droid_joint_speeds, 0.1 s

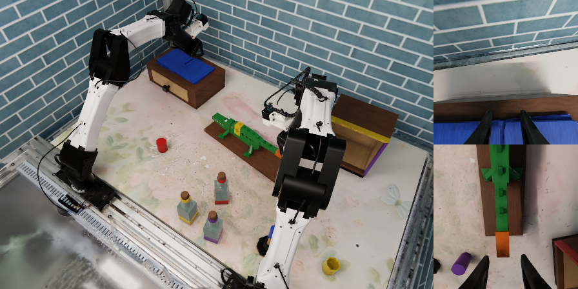R joints 16 118 104 -71 -9 -64, 390 -164 122, 2 17 -99, 99 -16 0, 40. L joints 6 140 129 -41 9 11, 623 335 123, 62 -9 -78, -16 -99 -1, 35. Camera -164 -296 817, 51 35 -78, 57 -82 0

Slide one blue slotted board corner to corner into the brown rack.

[0.00, 0.00, 0.00, 0.00, 0.00, 0.00, 0.58, -0.01, 0.01, -0.05, 0.03, -0.04, -0.04, 0.61]
